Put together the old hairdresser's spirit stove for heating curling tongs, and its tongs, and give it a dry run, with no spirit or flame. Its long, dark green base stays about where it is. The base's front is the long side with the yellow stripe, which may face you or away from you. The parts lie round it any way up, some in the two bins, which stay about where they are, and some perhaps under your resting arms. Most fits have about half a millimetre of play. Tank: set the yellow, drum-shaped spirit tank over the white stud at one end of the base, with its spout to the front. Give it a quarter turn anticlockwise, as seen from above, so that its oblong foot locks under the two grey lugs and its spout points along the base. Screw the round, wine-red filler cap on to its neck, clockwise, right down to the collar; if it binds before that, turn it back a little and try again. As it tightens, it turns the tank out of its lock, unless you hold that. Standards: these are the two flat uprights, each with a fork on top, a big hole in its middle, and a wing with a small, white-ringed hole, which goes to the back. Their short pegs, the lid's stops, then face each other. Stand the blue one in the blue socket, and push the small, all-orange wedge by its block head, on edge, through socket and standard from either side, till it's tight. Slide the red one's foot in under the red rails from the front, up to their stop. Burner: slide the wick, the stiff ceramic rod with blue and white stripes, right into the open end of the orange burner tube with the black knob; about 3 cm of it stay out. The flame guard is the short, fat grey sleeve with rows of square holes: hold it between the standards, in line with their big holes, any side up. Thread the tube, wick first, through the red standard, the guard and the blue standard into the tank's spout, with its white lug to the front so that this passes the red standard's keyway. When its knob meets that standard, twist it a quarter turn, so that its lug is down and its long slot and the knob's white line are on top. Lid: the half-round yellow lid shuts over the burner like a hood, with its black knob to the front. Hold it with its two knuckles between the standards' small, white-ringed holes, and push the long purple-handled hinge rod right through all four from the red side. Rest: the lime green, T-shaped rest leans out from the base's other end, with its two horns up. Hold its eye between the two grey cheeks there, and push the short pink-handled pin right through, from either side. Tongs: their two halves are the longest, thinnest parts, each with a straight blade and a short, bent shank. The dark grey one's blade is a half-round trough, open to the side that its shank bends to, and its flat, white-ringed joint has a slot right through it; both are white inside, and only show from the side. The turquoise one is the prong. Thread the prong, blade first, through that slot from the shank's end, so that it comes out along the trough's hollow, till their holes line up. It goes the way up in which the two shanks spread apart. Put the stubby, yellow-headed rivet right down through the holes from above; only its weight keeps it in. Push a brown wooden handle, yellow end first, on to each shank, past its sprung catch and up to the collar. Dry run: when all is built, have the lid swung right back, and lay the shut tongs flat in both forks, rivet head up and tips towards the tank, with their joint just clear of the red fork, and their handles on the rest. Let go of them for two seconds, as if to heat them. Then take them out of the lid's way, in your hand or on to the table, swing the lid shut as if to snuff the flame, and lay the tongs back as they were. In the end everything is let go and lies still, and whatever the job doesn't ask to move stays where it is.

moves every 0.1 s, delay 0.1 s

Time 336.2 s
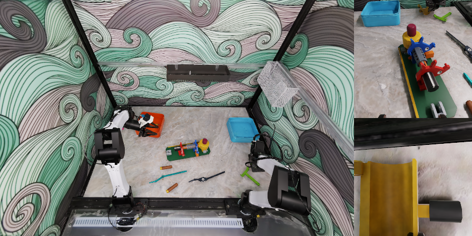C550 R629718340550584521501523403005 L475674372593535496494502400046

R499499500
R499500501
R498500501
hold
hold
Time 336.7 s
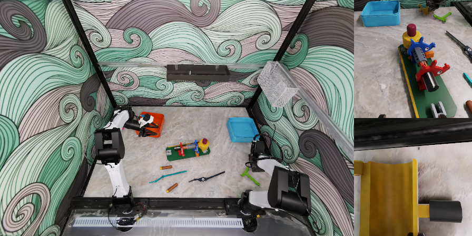C550 R629718340550584521501524403005 L475674372593535496494502400046

hold
hold
hold
R499496500 L504500499498500500489
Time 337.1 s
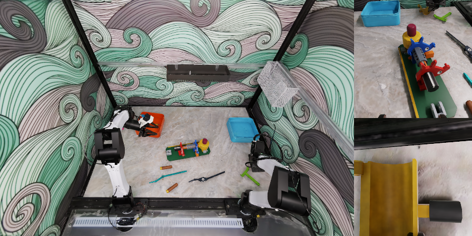C550 R629718340550584521501524403005 L475674372593535496494502400046

R499492500 L507500498495500501489
R494482502500497500496 L513500495490499503494
R490473505502494499496 L519500493485499504500
R480467510505488497496 L525500491481499506500
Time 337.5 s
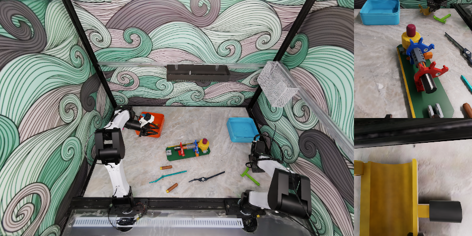C550 R628717339549584521501524403005 L476675372593535494495496400035

R470468512506482496496 L526499490479498508500
R476480508503486496496 L517498493485498507500
R475485506502485496496 L515498493485498508500
R472487505501483495496 L516499493484498509500
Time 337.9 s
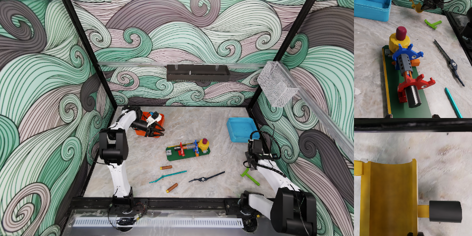C550 R620707343547581535515532406005 L484675369592537487496475403035

R477489504501485495496 L513499495488498508500
R475487505503484494496 L517498494487499508500
R473488504503482492496 L519497495485498509500
R478491503502486493496 L514497497489498508500
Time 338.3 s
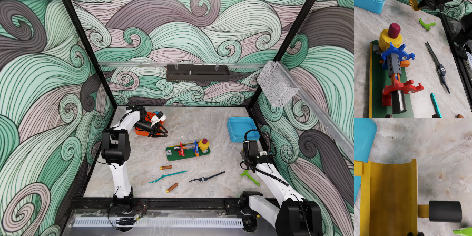C550 R610703345542578547532536412005 L490675367590538481499459409035

R477488505504485492496 L517498496487499508500
R475487506504484491496 L518500496484498509500
R468484508506479490496 L522500495481498510500
R464482510508478490496 L525503492477498510500
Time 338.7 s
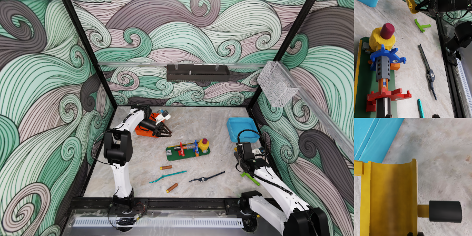C550 R599700347534574558549538422005 L496673365589540477502446416035

R466482511508478490496 L525507491474498511500
R464481513510478490496 L524509492473497511500
R464479515511478491496 L523507493474497511500
R462477516512478491496 L522506493476497510500
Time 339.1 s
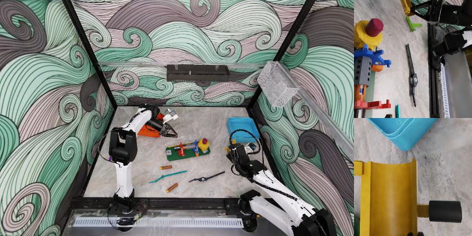C550 R586696348521569569570538440005 L504672362586540468508428431035

R461476517513478492496 L518504495481498508500
R460476518513478492496 L513504497485498507500
R458475519514477493496 L507504499490499505500
R457476519514477493496 L504503500494499503500
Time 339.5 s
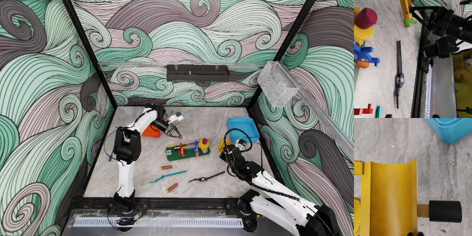C550 R574692351507563577584538462005 L509673360584540463514418444035

R453475519514475494496 L502503500496500502500
R450474518514474495496 L502504501
R448473518514473496496 L503504501
R446471518515473497496 L503504501
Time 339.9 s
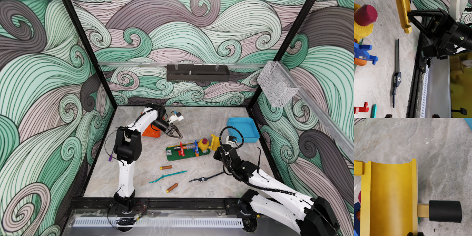C550 R562689354493557582593533485005 L510673360583540462516416448035

R446469518515473498496 L502503500
R448467517515475499496 L501502500
R455465516515479501496
R460467514514481502496
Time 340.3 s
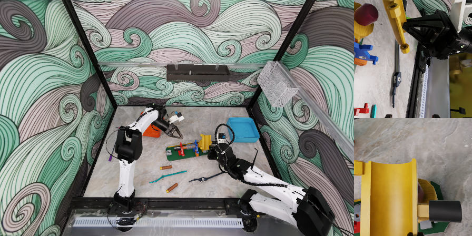C550 R550688356477554581596528509005 L510674360583540461516416448035

R465469513513484502496
R468471512512486502496
R471472511511487503496
R473473510511489503496
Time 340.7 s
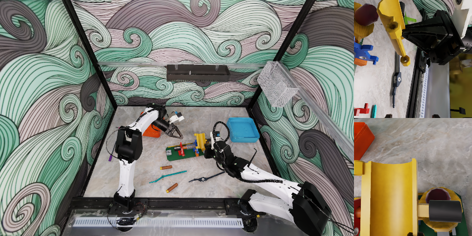C550 R543686358467552579594525523005 L510674360583540461516416449035

R477473510510491503496
R478474510510492503496
R478474510510492504496
R477475510510492504496
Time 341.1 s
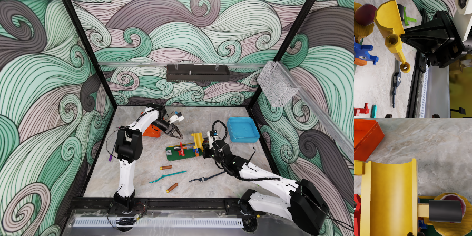C550 R540686359462551578593524530005 L510674360583540461516416449035

R479475509510493504496
R482474509509494504497
R484474509509495505497
R486475509508496505497
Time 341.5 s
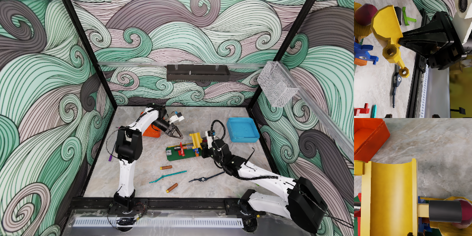C550 R538686359459550576591523534005 L510674360583540461516416449035

R487477509508497505497
R488477509508498505497
R490479508507498504497
R493484505506499503497
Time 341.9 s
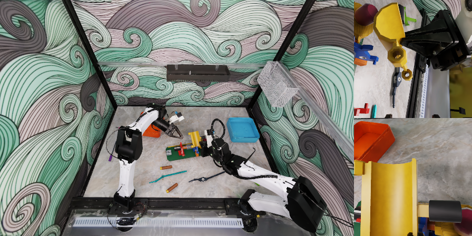C550 R536683360457547577590523536005 L510674360583540461516416449035

R496491502503499502497
R498497500
hold
hold
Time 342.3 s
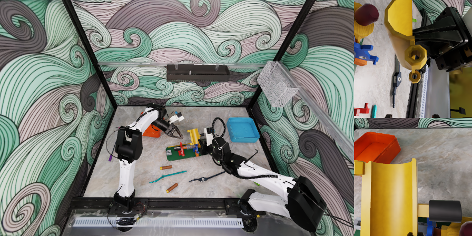C550 R534679361455542579589524538004 L510674360583540461516416449035

hold
L500500499
L499500498501500500500
L505502495
L510504493
L518506489
R500502499 L523504488502498499500
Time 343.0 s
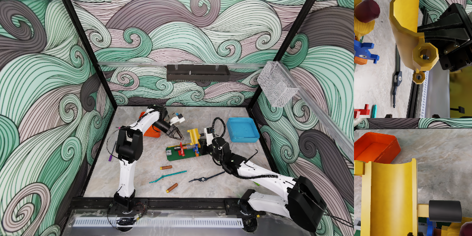C550 R534679361455542579589524538004 L512677358582540459517415450035

R500502499 L517497492503497499500
L516493496505497498500
R501502500 L515492500505497497500
R501502500 L514497498505497498500
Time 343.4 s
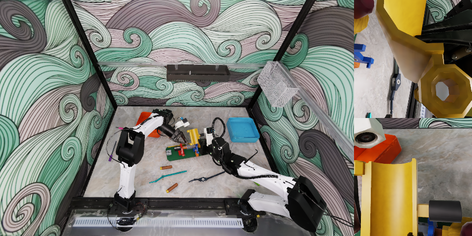C550 R534679361455542579589524539004 L518680354581541459518415451035

R501502500 L513499497504498500500
R501502500 L511498499505498500500
L509495501506498499500
L509494500505498499500
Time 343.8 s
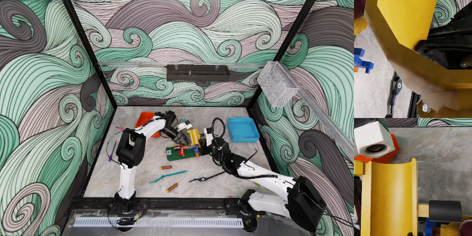C550 R535680361456543579590523538004 L521683353581542459520415451035

R499498500 L509493499505498498500
R498496500 L508492499505499498500
R498496501 L506492500505499498500
R499496501 L504488502503499496500
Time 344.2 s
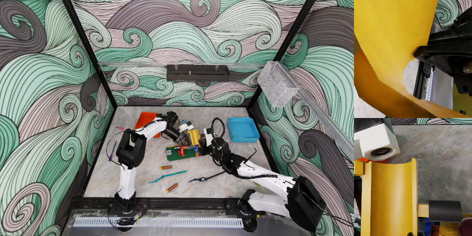C550 R535681361456544578590523538004 L523684352581543460520415451035

R500497501 L504486503502499495500
R500497501 L504486503502499495500
R500497501 L504486502502499495500
R500497501 L504486502503499495500
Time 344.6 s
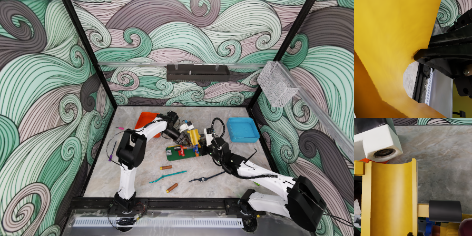C550 R534680361455544578590523538004 L524684352581543460521415451035

R500498501 L504487503503499495500
L503487502503499496500
L503487502503500496500
L502488502503500496500
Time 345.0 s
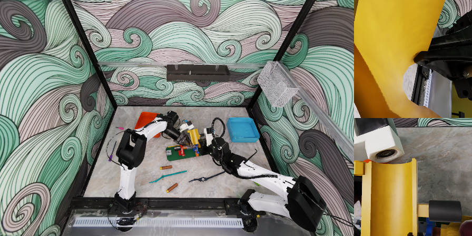C550 R534680361455543579589524538004 L524683352582542460520415451035

L501490501503500497500
R501502499 L501491500502500497500
R502503499 L500493499
R502503499 L500496499
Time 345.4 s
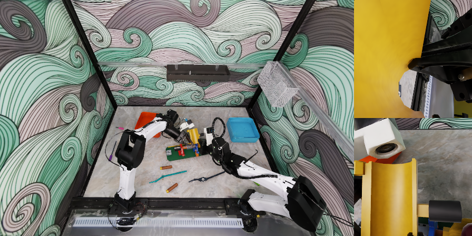C550 R534679361454542579589524539004 L525681353583541462518416449035

R502503499
R501503499
R501503499 L500502499
R501503499 L500502499
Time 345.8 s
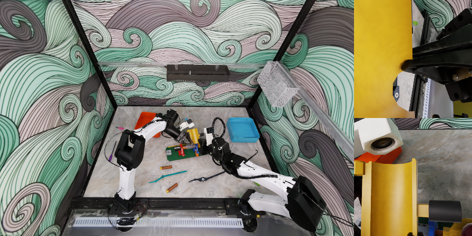C550 R534679361454542579589524539004 L525680353583540462517416448035

R502503499 L499502499
R501502499 L499502499
L499502499
L499502499
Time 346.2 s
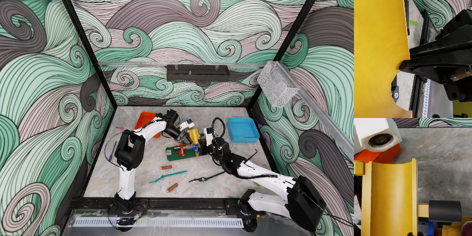C550 R534680361455543578589524538004 L525680353583540462517416449035

L499502499
L500502500
L500502500
L500502500
L500502500
hold
L500502500500500501465
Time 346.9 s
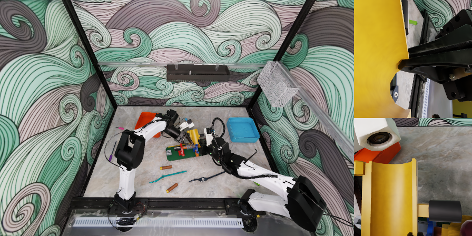C550 R534680361455543578589524538004 L525680353583540462517416449035

L500502500500500501465
L500502500500500501486
L500501500499500500486
L500501500499500500486
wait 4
R500500501501500500516
R500500501501500500516
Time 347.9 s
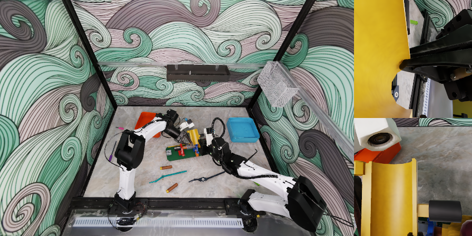C550 R534680361455543578589524538005 L525680353583540462517416449015

R500500501501500500513
hold
hold
hold
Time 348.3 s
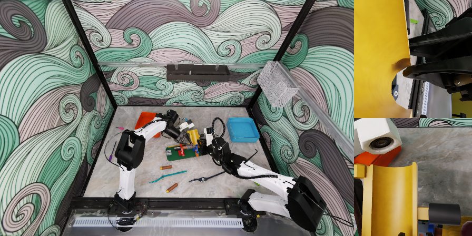C550 R534679361455542578589524539019 L525681352583540461518415450015

R502501498
R503501496
R505499491
R508498487
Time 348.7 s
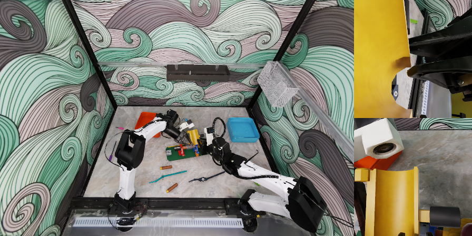C550 R534678361454541579589525539019 L525681352583540461518415450015

R510501483497500498500
R510508482496500496500
R510514483494500495500
R509518485493500495500
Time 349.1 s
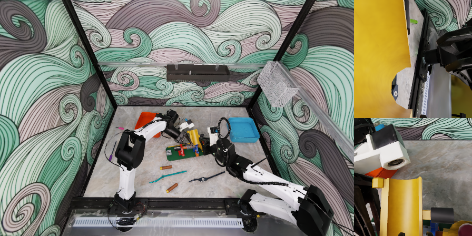C550 R536671358453536581588525540019 L525681352583540461518415450015

R508519488493500495500
R507518488494500496500
R507517488494500496500
R507515487495500496500
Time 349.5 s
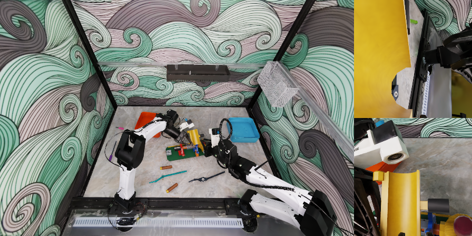C550 R538671356454537580588525540019 L525681353583540461517415450015

R506515489495500496500
R504516491495500496500
R504519493494500496500
R503519494494500496500
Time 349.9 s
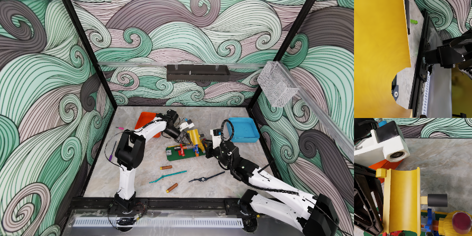C550 R538670354454537580588524540019 L525681353583540461517415450015

R503518495494500497500
R502517495495500497500
R502516495495500497500
R502514496496500498500
